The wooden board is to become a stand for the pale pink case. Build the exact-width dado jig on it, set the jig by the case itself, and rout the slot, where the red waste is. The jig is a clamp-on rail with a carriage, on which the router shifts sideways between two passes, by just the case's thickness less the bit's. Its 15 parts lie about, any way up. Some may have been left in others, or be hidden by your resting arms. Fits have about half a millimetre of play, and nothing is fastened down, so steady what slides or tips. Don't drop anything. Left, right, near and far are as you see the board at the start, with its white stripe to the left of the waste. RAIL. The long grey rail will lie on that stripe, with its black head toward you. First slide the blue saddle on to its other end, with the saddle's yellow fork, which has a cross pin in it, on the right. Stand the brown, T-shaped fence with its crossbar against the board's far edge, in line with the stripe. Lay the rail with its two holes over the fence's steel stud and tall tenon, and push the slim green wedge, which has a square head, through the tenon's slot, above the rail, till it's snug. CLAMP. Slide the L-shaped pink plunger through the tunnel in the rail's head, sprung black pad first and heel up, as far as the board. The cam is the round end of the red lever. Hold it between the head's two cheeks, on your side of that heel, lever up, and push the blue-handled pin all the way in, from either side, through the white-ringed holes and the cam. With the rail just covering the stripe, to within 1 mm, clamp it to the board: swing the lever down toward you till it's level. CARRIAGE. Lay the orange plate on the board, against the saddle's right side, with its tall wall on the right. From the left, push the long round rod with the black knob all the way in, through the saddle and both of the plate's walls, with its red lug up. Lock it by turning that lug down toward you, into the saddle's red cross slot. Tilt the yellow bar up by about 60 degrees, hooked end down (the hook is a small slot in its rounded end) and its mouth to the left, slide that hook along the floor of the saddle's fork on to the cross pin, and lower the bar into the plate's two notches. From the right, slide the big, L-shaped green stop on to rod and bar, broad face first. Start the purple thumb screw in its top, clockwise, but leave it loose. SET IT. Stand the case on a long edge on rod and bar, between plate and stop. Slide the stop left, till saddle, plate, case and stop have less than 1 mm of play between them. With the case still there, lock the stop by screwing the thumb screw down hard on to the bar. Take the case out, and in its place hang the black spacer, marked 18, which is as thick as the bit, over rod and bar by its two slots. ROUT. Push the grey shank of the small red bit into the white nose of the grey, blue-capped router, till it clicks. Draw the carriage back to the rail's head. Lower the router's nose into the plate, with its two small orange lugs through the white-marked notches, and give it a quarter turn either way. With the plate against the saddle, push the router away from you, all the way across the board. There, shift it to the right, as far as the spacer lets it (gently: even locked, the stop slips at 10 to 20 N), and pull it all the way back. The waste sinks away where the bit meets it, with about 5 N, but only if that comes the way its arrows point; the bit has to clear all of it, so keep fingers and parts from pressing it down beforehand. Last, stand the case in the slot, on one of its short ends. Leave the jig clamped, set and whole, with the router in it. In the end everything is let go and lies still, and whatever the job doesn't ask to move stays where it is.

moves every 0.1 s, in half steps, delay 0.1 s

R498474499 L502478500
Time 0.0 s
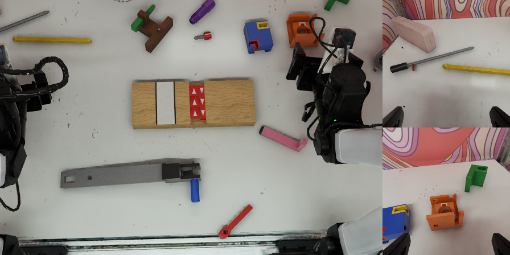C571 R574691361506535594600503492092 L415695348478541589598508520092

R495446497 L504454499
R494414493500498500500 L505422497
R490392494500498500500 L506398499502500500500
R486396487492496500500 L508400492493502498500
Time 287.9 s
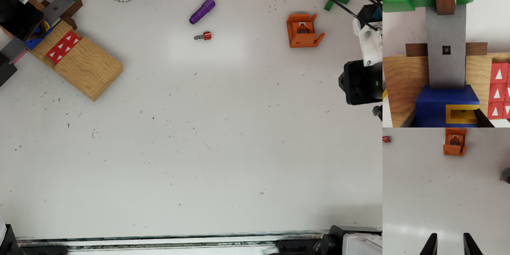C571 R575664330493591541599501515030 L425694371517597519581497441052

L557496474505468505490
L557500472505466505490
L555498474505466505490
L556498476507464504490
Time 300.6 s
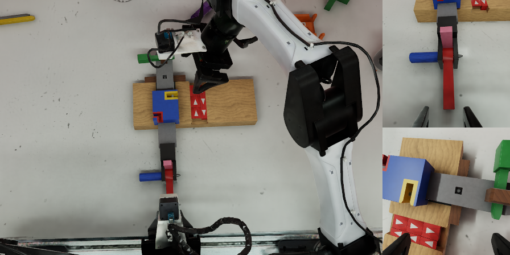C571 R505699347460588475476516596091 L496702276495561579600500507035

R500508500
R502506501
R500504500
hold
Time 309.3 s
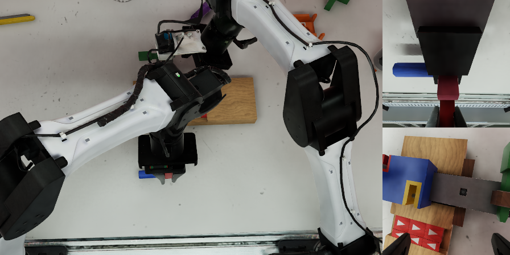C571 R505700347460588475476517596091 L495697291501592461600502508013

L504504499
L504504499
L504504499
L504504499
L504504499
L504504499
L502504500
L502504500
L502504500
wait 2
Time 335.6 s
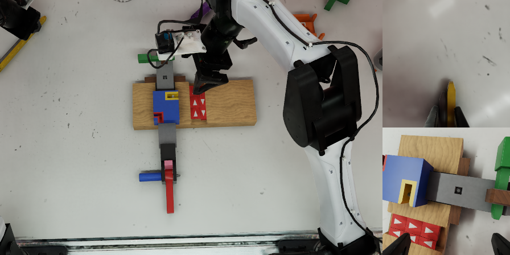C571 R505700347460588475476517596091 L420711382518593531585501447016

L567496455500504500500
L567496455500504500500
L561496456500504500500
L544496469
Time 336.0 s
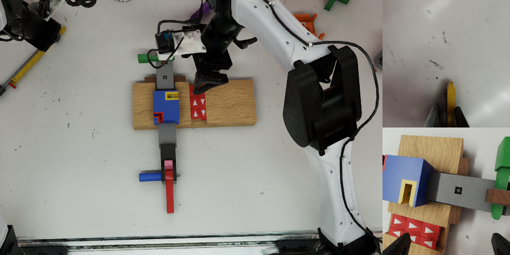C571 R505700347460588475476517596091 L431711376520593530582501443016

L536496473500502498500
L529496474
L528496472
L530496472500500500500
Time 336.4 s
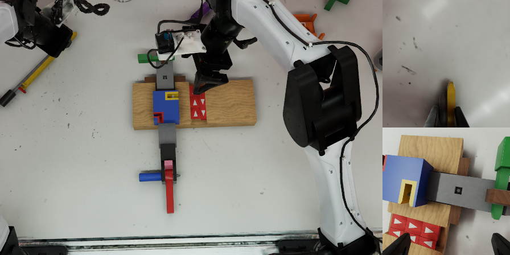C571 R505700347460588475476517596091 L437711373520593530581501441016

L527496475
L518496479
L514496482500500500500
L512498481
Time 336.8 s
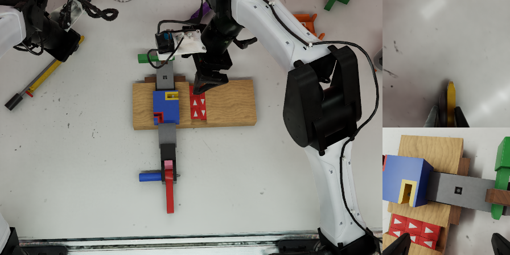C571 R505700347460588475476517596091 L441711371521593530581501441016

L516498480
L519500477498502499500
L518500479
L512500481
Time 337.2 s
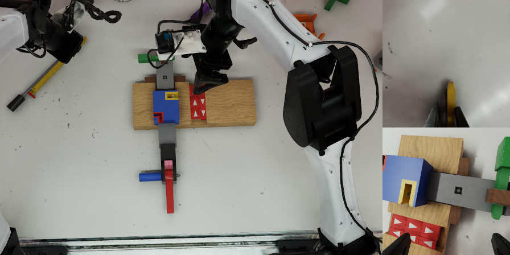C571 R505700347460588475476517596091 L442711370521593530580501440016

L508500482
L506500482
L504500483
L504500483
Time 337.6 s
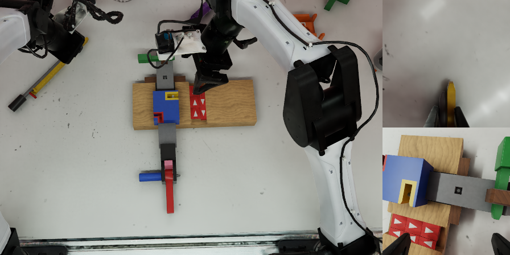C571 R505700347460588475476517596091 L443711370521593530580501440016

L504500484
L503500489
L502500493
L501500494
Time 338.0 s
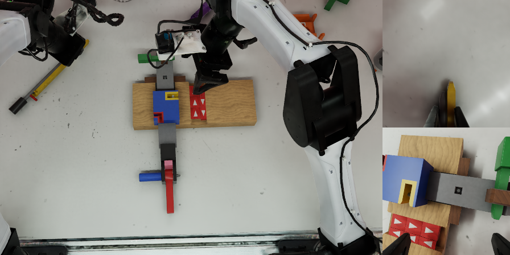C571 R505700347460588475476517596091 L443711368521593530580501440016

L501500496
L501500496
hold
hold
L500498498500500500515
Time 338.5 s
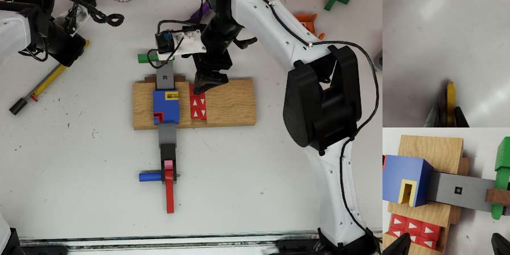C571 R505700347460588475476517596091 L444711368521593529580500440016

L500500498500500500515
L496500501500500502509
L493500506
L495500505
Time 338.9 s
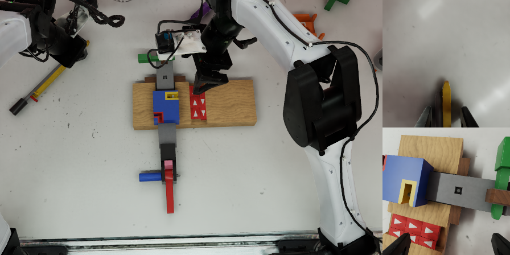C571 R505700347460588475476517596091 L444711367522594528580499439030

L495500505
L495500505
L495498505
L497500505
L497500505
L499500504
L499498504
L499498504
L499498504
L501498504
L501498504
L501498504
L501498504
L501498504
L501500504
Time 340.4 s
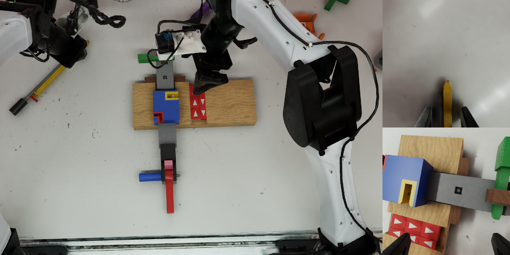C571 R505700347460588475476517596091 L444711367521594528580501440030

L506498509
L512498516
L517500520
L516508517
L516518506
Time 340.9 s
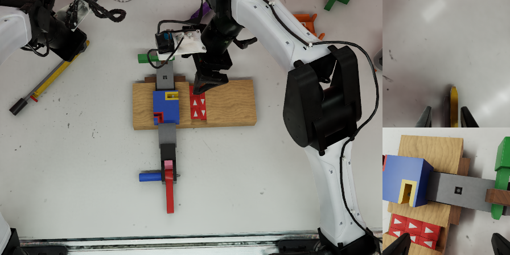C571 R505700347460588475476517596091 L445708371521593532580503440030

L516522500491498498500
L515520502493498498500
L516518506493498498500
L516516508
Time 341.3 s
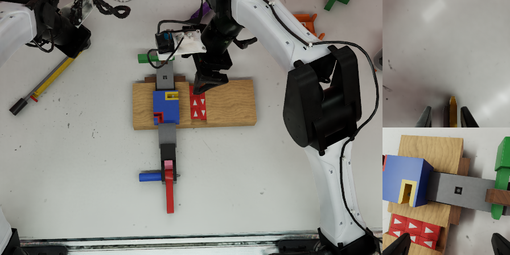C571 R505700347460588475476517596091 L446708373521593531580503439030

L514516505
L510518498494498499500
L504520493494498499500
L504520493494498499500
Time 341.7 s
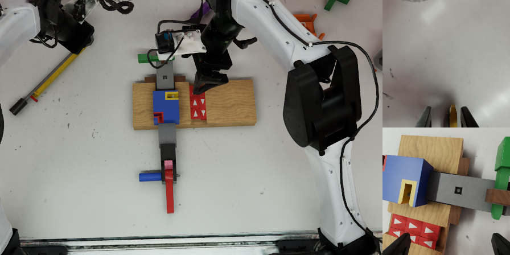C571 R505700347460588475476517596091 L448708374521593531580503440030

L504520493494498499500
L504520493494498499500
L504518493
L503512495
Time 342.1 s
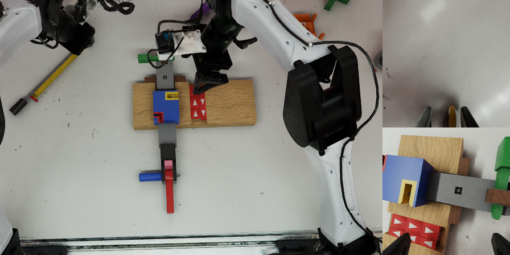C571 R505700347460588475476517596091 L448710374520593530580502440030

L501504498
hold
hold
L500500500500502500495
L500500498500502500495
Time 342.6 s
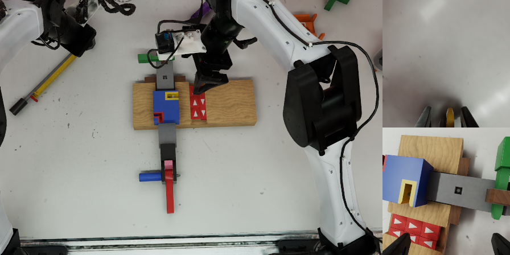C571 R505700347460588475476517596091 L448711373520593529580501441029

L500500500500502500495
L500500500500502500495
L500500500500502500495
L500500500500500500495
